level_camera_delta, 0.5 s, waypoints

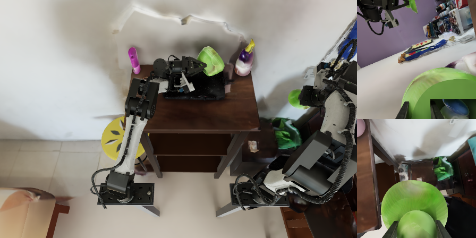R 458 671 437, 10 84 53, 98 0 -19, 39. L 94 704 621, 99 -13 -11, 17 89 42, 22. Camera 844, -2 89 47, 100 2 0

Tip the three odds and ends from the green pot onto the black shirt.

R500500500498501500461 L496483487544494496478
